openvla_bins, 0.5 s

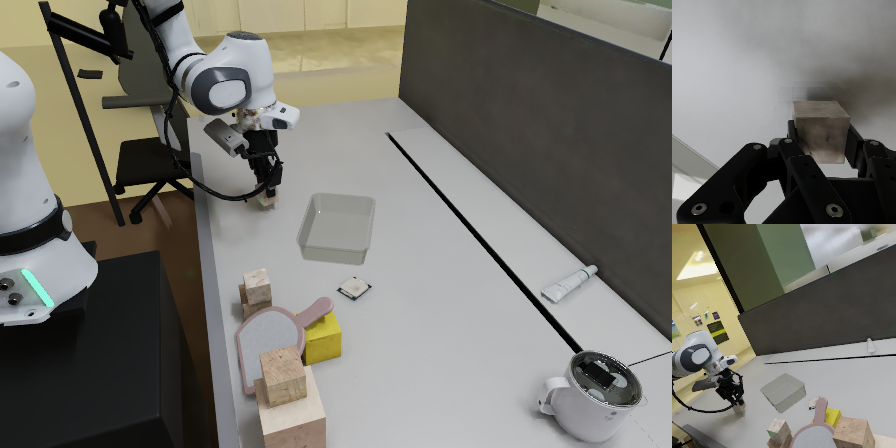R -164 -83 1028, 0 79 61, -56 -51 66, 40. Camera 607, 1 -80 -60

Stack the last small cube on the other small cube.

133 140 78 128 136 134 2
